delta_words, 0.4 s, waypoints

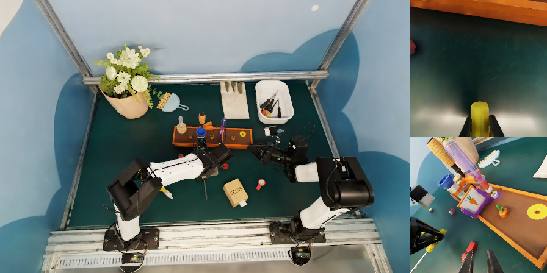R 197 834 421, -84 27 47, 53 57 63, 16. L -4 892 356, -6 92 39, 99 2 11, 15. Camera 935, 1 87 49, 100 -1 0

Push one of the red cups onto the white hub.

R right 0 tipaway 0 open 1 L right 5 up 13 away 4 tipaway 1 cw 1 tipright 1 close 15
